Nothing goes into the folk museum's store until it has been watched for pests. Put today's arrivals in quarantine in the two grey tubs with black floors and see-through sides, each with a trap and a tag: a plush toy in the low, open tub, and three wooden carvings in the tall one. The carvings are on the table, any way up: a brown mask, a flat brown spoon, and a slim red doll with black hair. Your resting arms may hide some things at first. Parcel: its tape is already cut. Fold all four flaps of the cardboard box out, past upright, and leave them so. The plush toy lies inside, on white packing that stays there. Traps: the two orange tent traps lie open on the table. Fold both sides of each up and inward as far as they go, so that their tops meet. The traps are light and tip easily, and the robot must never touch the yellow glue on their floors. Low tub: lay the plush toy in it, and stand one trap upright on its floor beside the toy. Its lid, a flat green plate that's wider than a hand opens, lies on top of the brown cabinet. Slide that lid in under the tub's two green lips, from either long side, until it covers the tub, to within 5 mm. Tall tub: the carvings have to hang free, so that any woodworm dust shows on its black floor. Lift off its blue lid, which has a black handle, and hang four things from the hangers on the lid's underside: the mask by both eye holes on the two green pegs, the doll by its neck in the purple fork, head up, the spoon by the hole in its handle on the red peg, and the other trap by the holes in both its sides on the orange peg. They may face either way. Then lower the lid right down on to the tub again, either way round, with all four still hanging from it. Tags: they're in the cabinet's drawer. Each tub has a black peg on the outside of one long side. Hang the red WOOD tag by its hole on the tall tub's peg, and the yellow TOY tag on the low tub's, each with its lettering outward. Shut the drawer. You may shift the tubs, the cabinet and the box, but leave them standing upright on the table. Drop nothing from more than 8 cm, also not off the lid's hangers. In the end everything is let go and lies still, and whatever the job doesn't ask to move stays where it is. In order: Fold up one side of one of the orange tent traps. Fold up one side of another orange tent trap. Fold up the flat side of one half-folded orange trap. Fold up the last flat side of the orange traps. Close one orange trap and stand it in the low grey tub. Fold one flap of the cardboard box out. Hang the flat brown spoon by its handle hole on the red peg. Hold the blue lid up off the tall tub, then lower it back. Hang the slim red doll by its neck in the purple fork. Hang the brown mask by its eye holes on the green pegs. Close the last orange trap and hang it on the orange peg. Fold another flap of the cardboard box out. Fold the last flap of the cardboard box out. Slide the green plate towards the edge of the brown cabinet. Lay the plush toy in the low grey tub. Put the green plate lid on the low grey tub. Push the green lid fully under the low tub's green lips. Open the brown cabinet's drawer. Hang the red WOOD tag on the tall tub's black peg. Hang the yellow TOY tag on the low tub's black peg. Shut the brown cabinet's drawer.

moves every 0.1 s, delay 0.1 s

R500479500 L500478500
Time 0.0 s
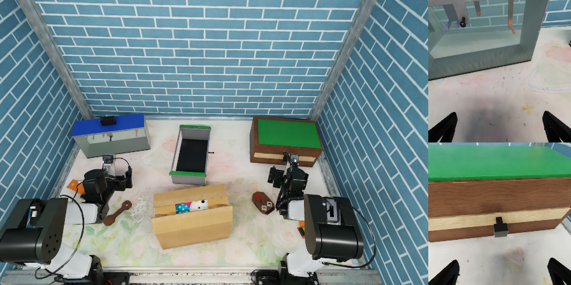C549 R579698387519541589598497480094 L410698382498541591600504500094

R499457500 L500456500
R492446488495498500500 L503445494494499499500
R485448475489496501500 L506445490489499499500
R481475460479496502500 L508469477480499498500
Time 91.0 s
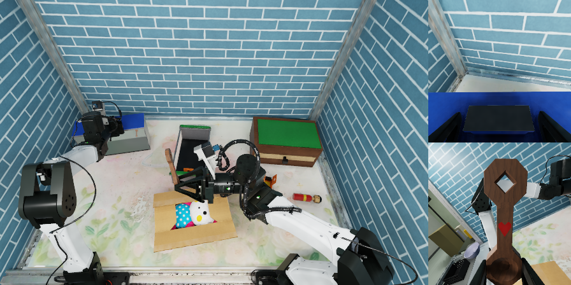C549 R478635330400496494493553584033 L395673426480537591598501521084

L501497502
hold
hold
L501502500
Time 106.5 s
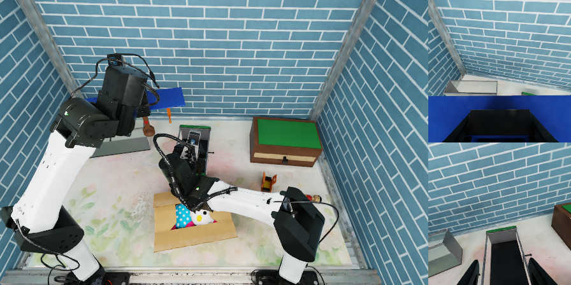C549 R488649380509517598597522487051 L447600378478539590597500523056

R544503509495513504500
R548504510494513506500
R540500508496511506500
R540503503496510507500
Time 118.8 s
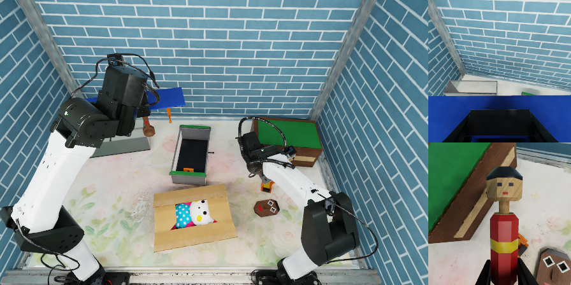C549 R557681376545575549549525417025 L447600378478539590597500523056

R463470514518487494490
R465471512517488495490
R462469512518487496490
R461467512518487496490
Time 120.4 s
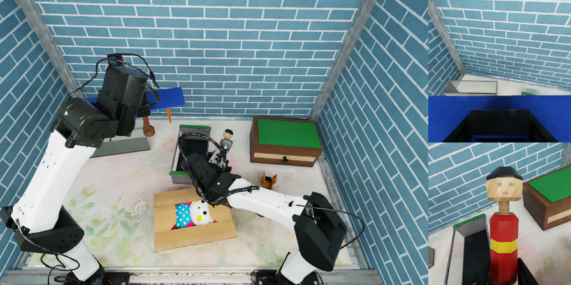C549 R505661377517532593593527474025 L447600378478539590597500523056

R467474489513494498490
R459473483514492498490
R465476486512494499490
R467477486512494500490
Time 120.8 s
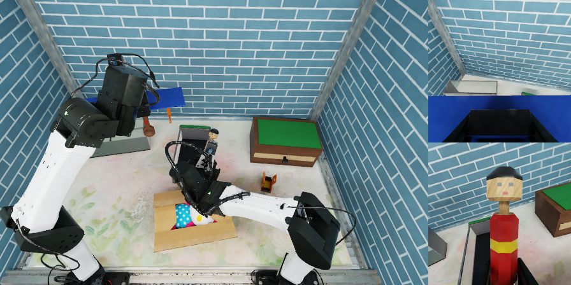C549 R496658373511523597596523483025 L447600378478539590597500523056

R467476485512495500490
R460475480512493500490
R466477483510494501490
R467474485510494502490
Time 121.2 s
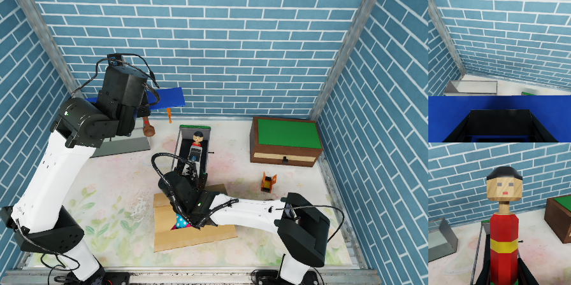C549 R486656368505515599598516492025 L447600378478539590597500523056

R465470485510493503490
R458467483511492504490
R463468485509492505490
R463463488510492506490
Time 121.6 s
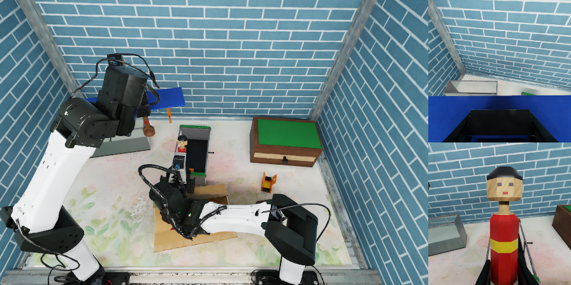C549 R476655363499509600600509500025 L447600378478539590597500523056

R462459489510492506490
R456456488511490506490
R462461488510490506490
R455453489513488504490
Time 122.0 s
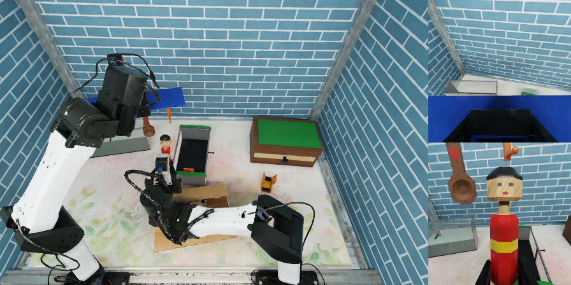C549 R464649359492502600600505508025 L447600378478539590597500523056

R445444491517486503490
R438437502520485502490
R441437510521485501490
R462449508517488503490
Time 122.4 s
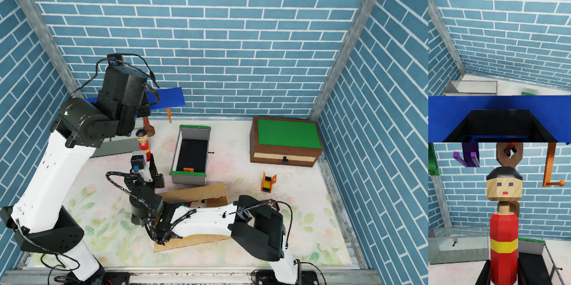C549 R447640360484490598599499516025 L447600378478539590597500523056

R480459503513491505490
R493468498509493506490
R494470495507493508490
R494471495506493509490
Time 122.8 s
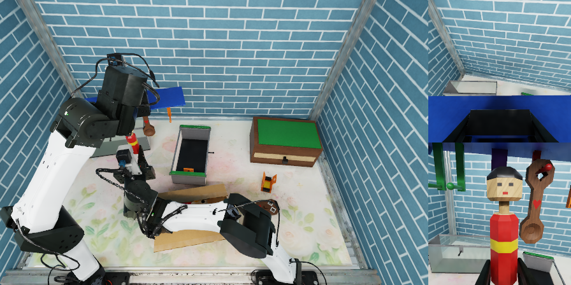C549 R444637363481486597598494518025 L447599378479538590597500523056

R494472495506493509490
R495473496505494509490
R497478497504495507490 L499502499
R499488498502497504490 L499502499
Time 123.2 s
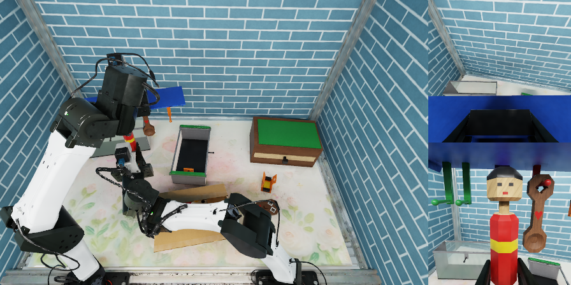C549 R442632362478481596597498522025 L447599378479538590597500523056

R501495499
R502498499
R502498500
R503499500
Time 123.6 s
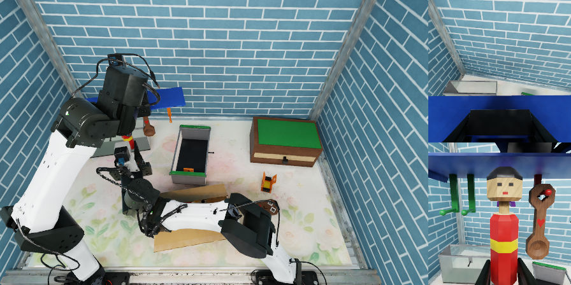C549 R442631362476479595597500525025 L447600378478539590597500523056

R503499500
R503499500 L499498499
R503499500 L499498498
R503499500 L499498499
R502499500 L499498499
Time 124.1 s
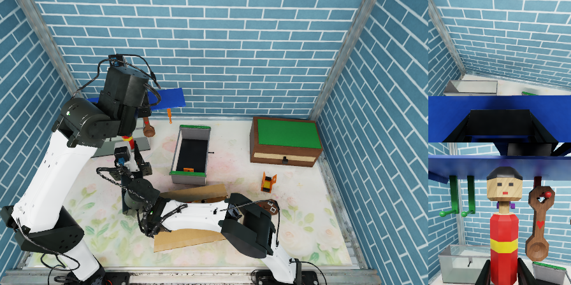C549 R442630362476479595597500525025 L447600378478539589597501523056

L499498499
R501502500 L499498499
R500503500 L499498499
R500504500 L499498499
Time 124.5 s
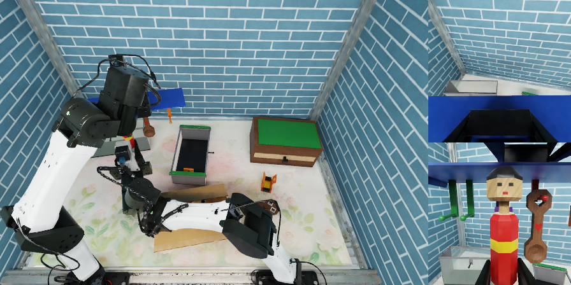C549 R442630361476479595597501525025 L447600378478539589597501523056

R500503501 L499498499
R501503501 L499498499
R501502500 L499498499
hold
hold
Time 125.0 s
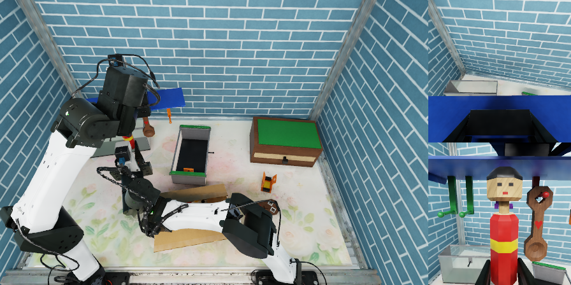C549 R442630362476480595597500524025 L447600378478539590597500523056

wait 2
R499500504
R498501507
R497500507
R495500508
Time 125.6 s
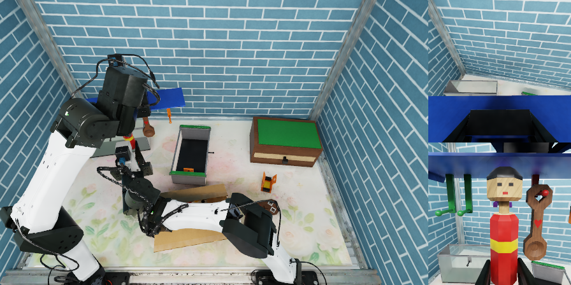C549 R442631362477480595597500524025 L447600378478539590597500523056

R493500508
R492499507
R491501507
R490503506
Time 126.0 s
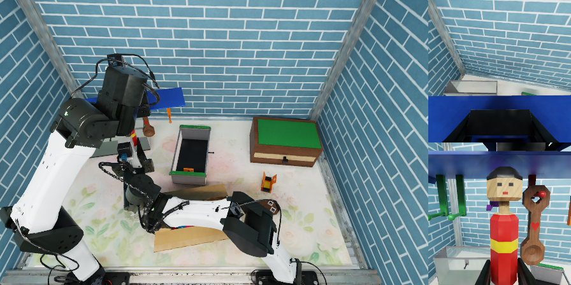C549 R444630365478480596598501522025 L447600378478539590597500523056

R488505506501497500490
R488505504501497500490
R487506503501497500490
R487506503501497499490
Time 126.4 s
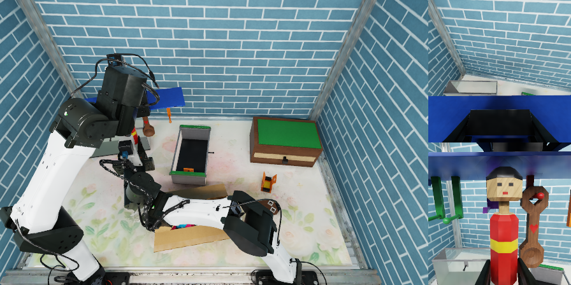C549 R444629365479480596598502522025 L447600378479539590597500523056

R488506503501497499490
R488506503501497499490
R488506503501497499490
R489506503501497499490
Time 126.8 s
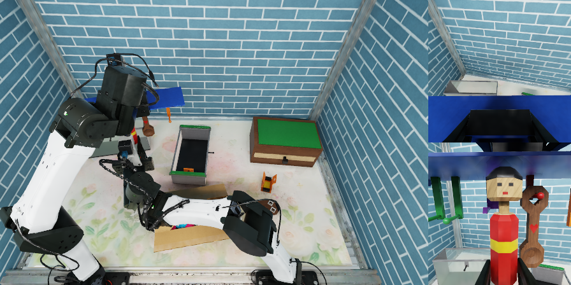C549 R443629365479480596597502522025 L447600378478539590597500524056

R491506502501497498490 L502501500
R495505502 L503501500
R498503500 L502501500
R499501498
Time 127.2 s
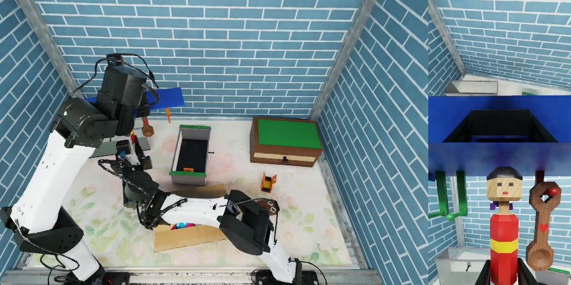C549 R441630367476479595597501525025 L447600378478539590597501523056

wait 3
R500501501
R499501504
R498501506
R498501508
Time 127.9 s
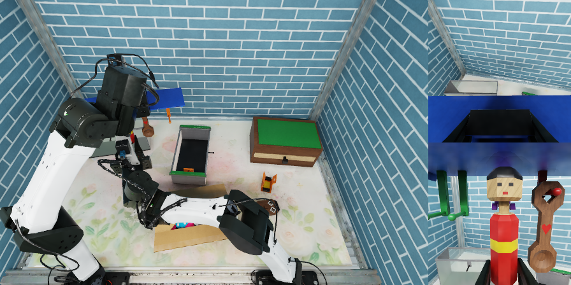C549 R440631367476479595597500525025 L447600378478539590597501523056

R498501508
R497501509
R497501510
R496501509
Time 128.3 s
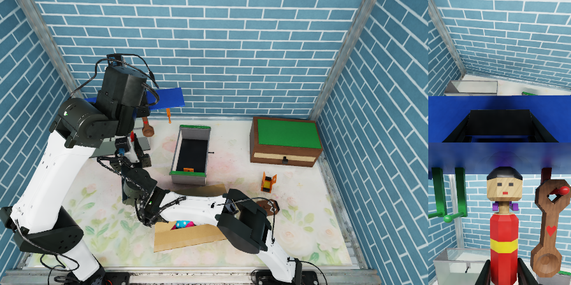C549 R440631370476480595597500524025 L447600378478539590597500523056

R497502507
R497502506
R498502503
R498501502
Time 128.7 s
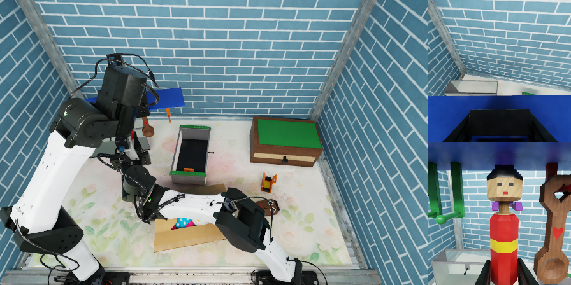C549 R439631371476480595597500524025 L447600378478539590597500523056

hold
hold
hold
hold
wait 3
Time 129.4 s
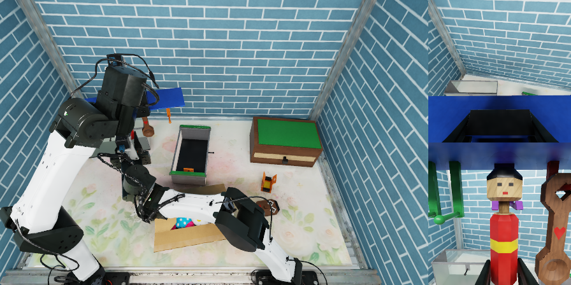C549 R439631372476480595597501524025 L447600378478539590597500523056

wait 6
R500500500500500500515
R500499500500500500515
R500500500500500500513
hold
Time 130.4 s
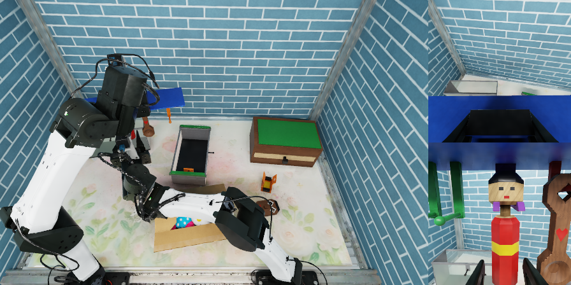C549 R439631372476479595597501525039 L447600378478539590597500523056

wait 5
R503502492
R504503484
R509508471499502500500
R514510460498502501500
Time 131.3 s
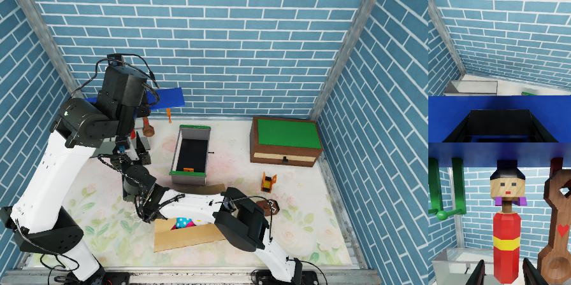C549 R438635370475481595597499525039 L447600378478539590597500523056

R516500463498503503500
R527494479493508507500
R537493496488513510500
R546501509485517511500
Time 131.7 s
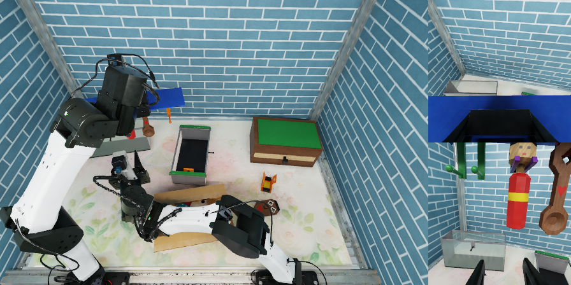C549 R439642361475486596597497525039 L447600378478539590597500523056

R549512515484518510500
R543516515486516508500
R543521518487515508500
R543521518489513510500
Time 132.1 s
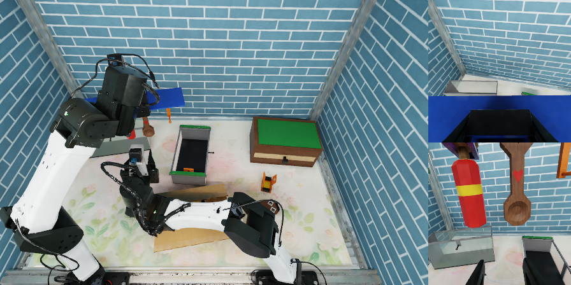C549 R449645366490498599599509510039 L447600378478539590597500523056

R543518518490513512500
R544516519491512514540
R545514519491512517540
R541512516492511516530
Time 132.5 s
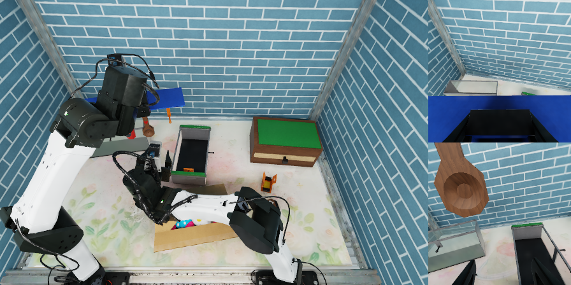C549 R460654375501510599598520497078 L447600378478539590597500523056

R543511513492510517510
R544512511491510517505
R538508507493508515500
R542504504492509515500
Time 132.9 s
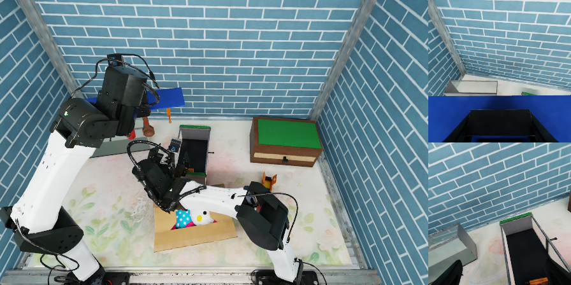C549 R470659380508518598593533486087 L447600378478539590597500523056

R547503500490509515500
R544500498491508513500
R547497493490508512500
R549497490489508510500
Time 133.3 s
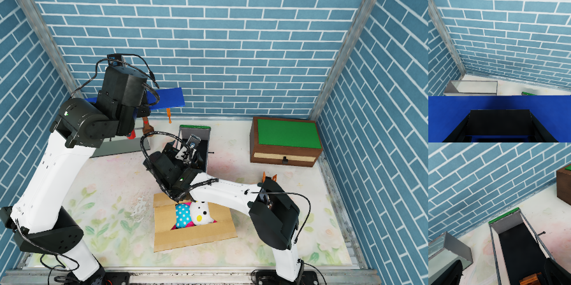C549 R482660383513529595585546474087 L447600378478539590597500523056

R552498488487508509500
R555498486486508508500
R556500484485507508500
R554503482484506507500
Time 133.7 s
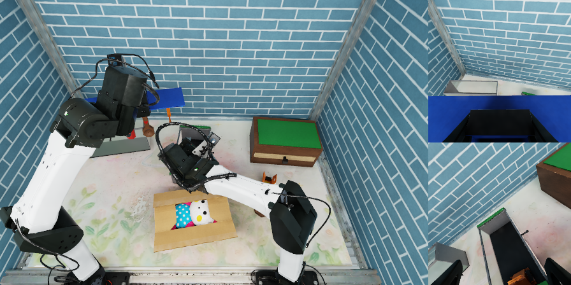C549 R496659382515543589577551462087 L447600378478539590597500523056

R553507480483506507500
R552510478482506507500
R546512478483505506500
R545515476482505506500
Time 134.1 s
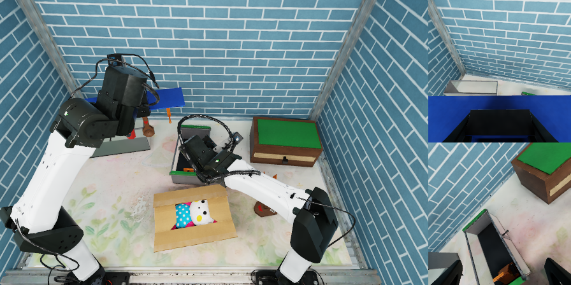C549 R511660379516557580569552449087 L447600378478539590597500523056

R544518475481505507500
R538517476484504506500
R537520475483505507500
R536523473482506509500
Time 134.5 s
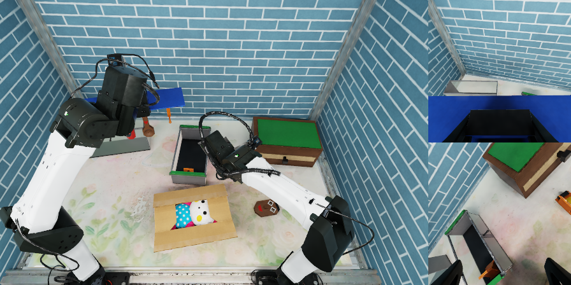C549 R522664375515571569561549437087 L447600378478539590597500523056

R529520476485505507500
R529523474484506507500
R528526472482507508500
R523522475485505506500
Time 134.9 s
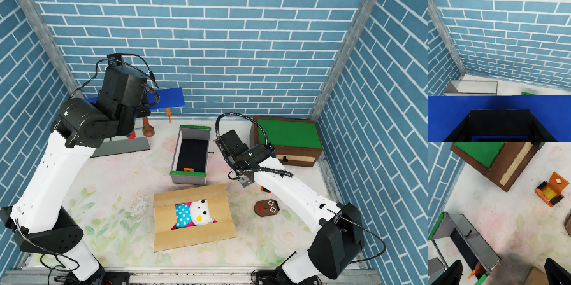C549 R530670370512582557552544426087 L447600378478539590597500523056

R525525474484507506500
R524528472483507507500
R520525475485506505500
R522528474484508504500
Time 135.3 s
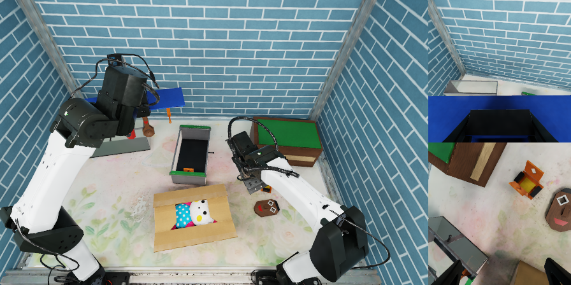C549 R538678365509590542541535416087 L447600378478539590597500523056

R519531473483508504500
R518530474484507503500
R520533473483508502500
R517534473483508501500
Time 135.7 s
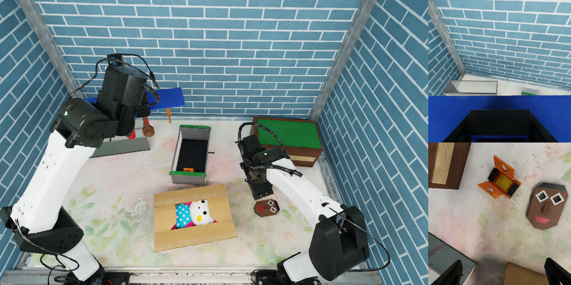C549 R542686361507595530533527409087 L447600378478539590597500523056

R517535473482508500500
R513526477486506499500
R512521479488505499500
R511518479489504499500
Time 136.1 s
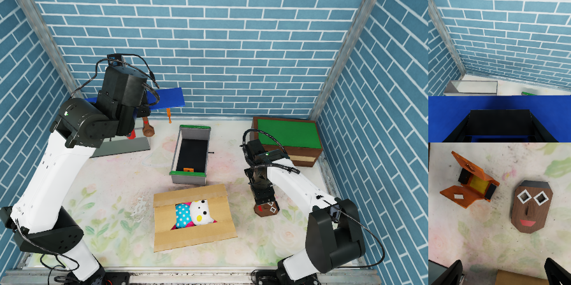C549 R545693358507598519526517405087 L447600378478539590597500523056

R513519478488504498500
R512519478488504498500
R510516479489503497500
R510514479490503497500
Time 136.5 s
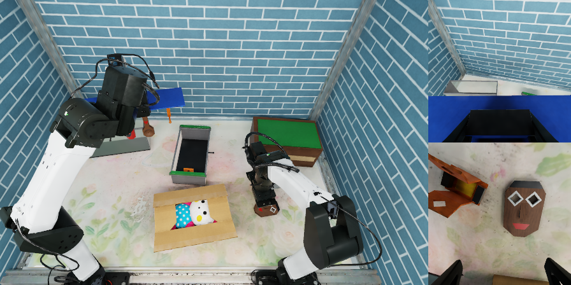C549 R547697356506599513522511403087 L447600378478539590597500523056

R510513480491502497500
R511514479490502497500
R511513480490502497500
R509511481491502497500
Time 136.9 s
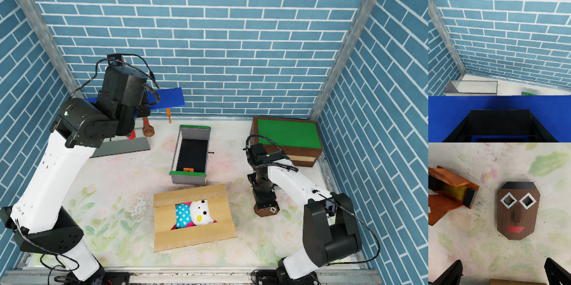C549 R548700354506599508520507402087 L447600378478539590597500523056

R508508482493501497500
R508506483494501497500
R507506484494501497500
R507505485494501497500
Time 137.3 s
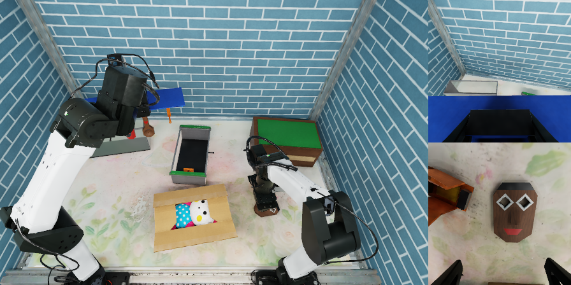C549 R549701353506600507519506402087 L447600378478539590597500523056

R507505485494500497500
R507504487495500497500
R505502490496500498500
R504500494
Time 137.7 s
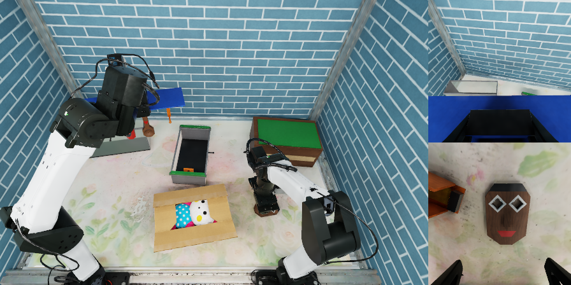C549 R550702351507600503519501402087 L447600378478539590597500523056

R503499498
R502499499
hold
hold
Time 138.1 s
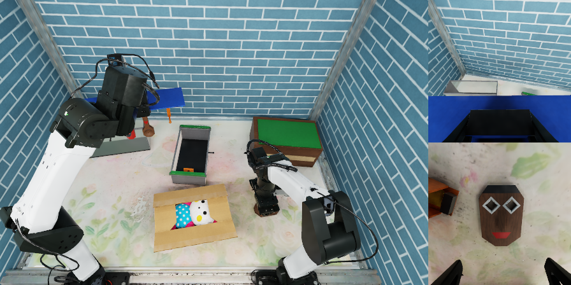C549 R550702350508600501518500402087 L447600378478539590597500523056

hold
R502510502
R504519502
R503521503
R501520507
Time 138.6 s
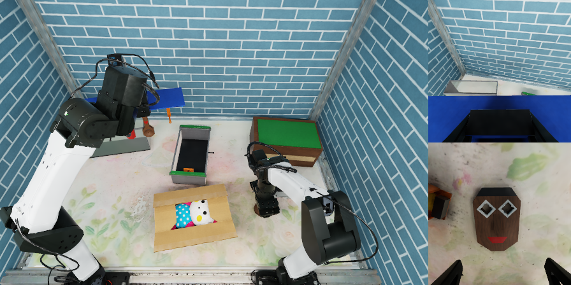C549 R552706348509600500517498402087 L447600378478539590597500523056

R499518509503499501500
R499517509503499501500
R499513508503499501500
R499511508
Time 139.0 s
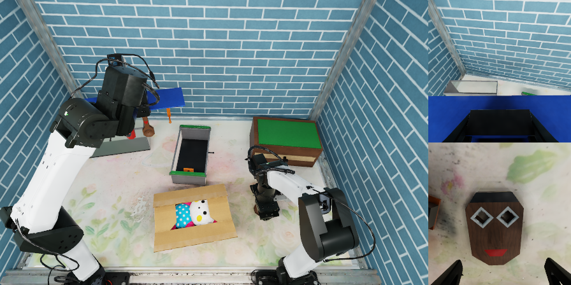C549 R552710348509600500518499402087 L447600378478539590597500523056

R499511508
R499512506
R499513506
R499512506
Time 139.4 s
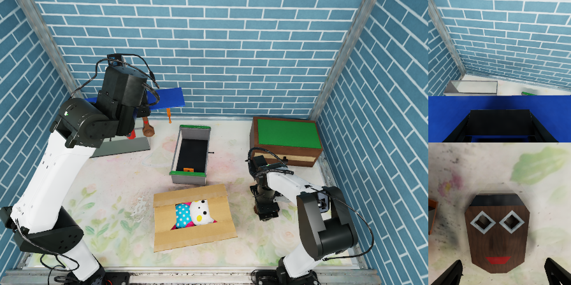C549 R552713349508600501518500402087 L447600378478539590597500523056

R499510506
R498507506
R498505505
R498504505
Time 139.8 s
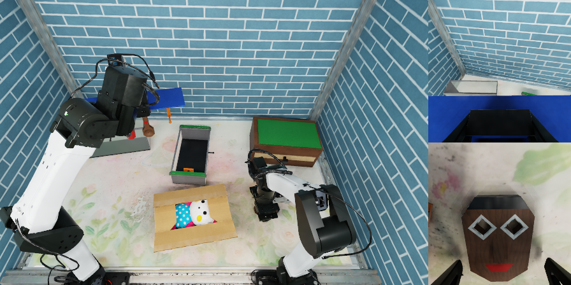C549 R552715349508600502518501402087 L447600378478539590597500523056

R499504504
R499503503
R499503503
R499501502
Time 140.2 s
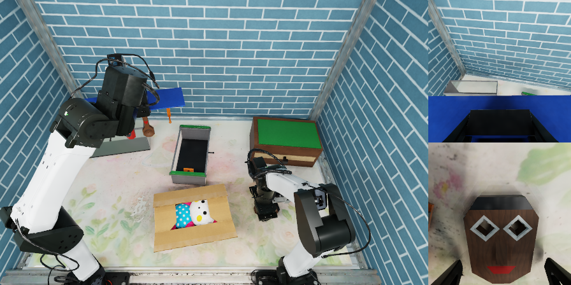C549 R552715350508600503518501402087 L447600378478539590597500523056

hold
hold
hold
R500500500500500500460
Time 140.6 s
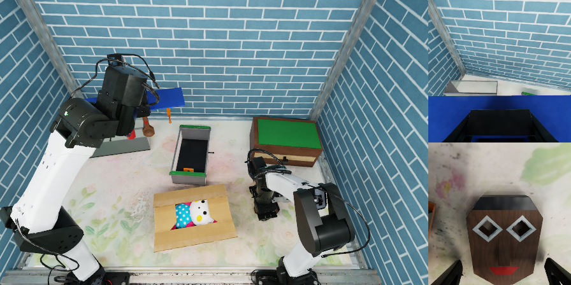C549 R552715350508600503518501402087 L447600378478539590597500523056

R500500500499500500460
R500500500499500500460
R500500500500500500460
R500500500500500500460
